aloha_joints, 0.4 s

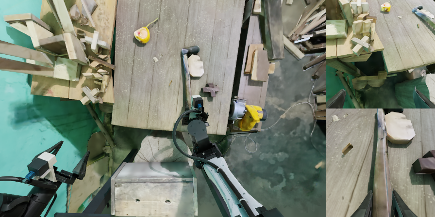R joints 24 142 63 39 13 15, 486 -121 -102, 77 11 -63, 9 -99 -6, 26. L joints 8 77 25 10 23 19, 336 286 66, 74 -28 -62, -35 -94 0, 92. Camera 492 -31 500, -5 4 -100, 0 -100 -4
[0.144, 1.340, 0.433, 0.172, 0.394, 0.331, 1.00, 0.422, 2.473, 1.095, 0.672, 0.229, 0.257, 0.28]

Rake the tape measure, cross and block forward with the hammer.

[0.144, 1.340, 0.433, 0.172, 0.394, 0.331, 1.00, 0.432, 2.401, 1.086, 0.607, 0.235, 0.266, 0.00]
